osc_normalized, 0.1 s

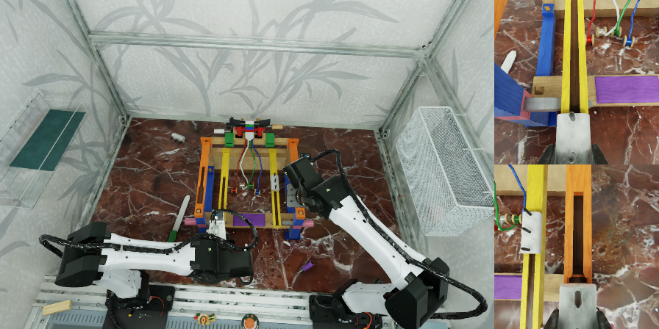R 275 -159 209, 53 3 -85, 5 -100 -1, 26. L 166 75 132, 76 3 -64, 3 -100 -1, 26. Camera -155 -23 967, 57 3 -82, 6 -100 0

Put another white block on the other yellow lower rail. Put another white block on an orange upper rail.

[-0.001, -0.001, -0.008, 0.000, 0.000, 0.000, 0.49, 0.009, 0.002, 0.001, 0.000, 0.000, 0.000, 0.48]
